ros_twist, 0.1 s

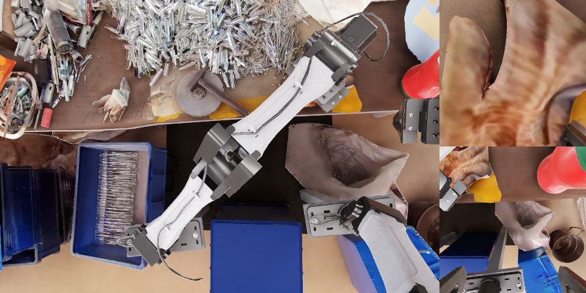R 188 -331 200, 19 -3 -98, -13 -99 1, 91. L 329 -201 14, 8 -12 -99, -83 -56 0, 91. Camera 146 -23 699, 10 11 -99, -14 -98 -13

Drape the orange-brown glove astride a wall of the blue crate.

right_twist: {linear: {x: 0.000, y: 0.000, z: 0.000}, angular: {x: 0.00, y: 0.00, z: 0.00}}
right_gripper: {position: 0.092}
left_twist: {linear: {x: 0.004, y: -0.002, z: 0.004}, angular: {x: 0.00, y: 0.00, z: 0.00}}
left_gripper: {position: 0.084}
